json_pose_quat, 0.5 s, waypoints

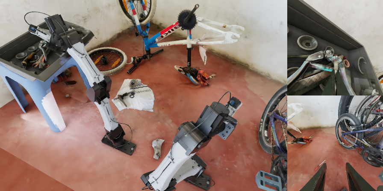R 107 -264 389, 82 -42 -38, -46 -89 0, 45. L 135 631 491, 28 88 -39, 80 1 60, 4. Camera -431 -162 983, 62 30 -72, 43 -90 -1
{"right": {"position": [0.107, -0.264, 0.389], "rotation": [0.131, 0.806, -0.197, 0.543], "gripper": 0.045}, "left": {"position": [0.135, 0.631, 0.491], "rotation": [0.148, -0.459, -0.696, -0.531], "gripper": 0.004}}

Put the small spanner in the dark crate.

{"right": {"position": [0.107, -0.268, 0.386], "rotation": [0.137, 0.809, -0.203, 0.534]}, "left": {"position": [0.132, 0.629, 0.492], "rotation": [0.153, -0.456, -0.696, -0.533], "gripper": 0.000}}
